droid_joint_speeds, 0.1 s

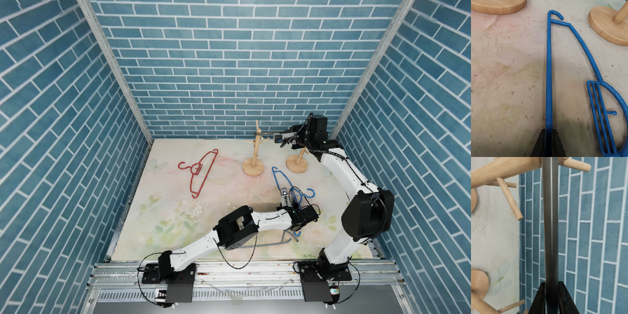R joints 8 98 90 -20 -13 -88, 508 -193 297, 81 34 -47, 49 5 87, 11. L joints -72 152 121 -33 -51 -74, 302 -201 16, 82 -3 -57, 13 -96 25, 7. Camera -124 65 892, 63 -2 -77, -2 -100 2

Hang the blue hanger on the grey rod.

[0.00, 0.00, 0.00, 0.00, 0.00, 0.00, 1.00, 0.00, -0.02, 0.06, -0.09, 0.01, 0.00, 1.00]
